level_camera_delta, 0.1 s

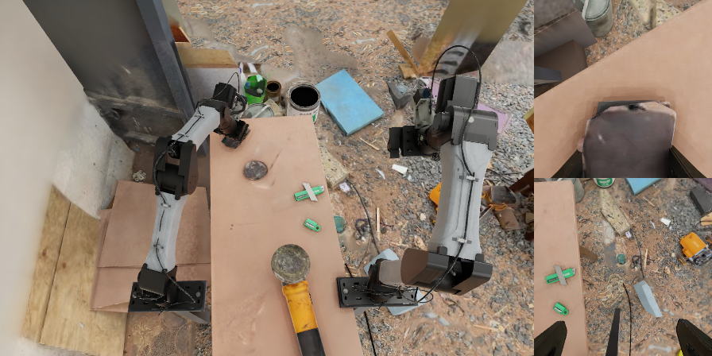R 324 656 450, -1 89 46, 100 1 1, 92. L -134 948 717, 18 92 35, 90 0 -45, 63. Camera 967, -2 87 49, 100 2 0

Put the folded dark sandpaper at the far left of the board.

R500500500 L492500502500498500476
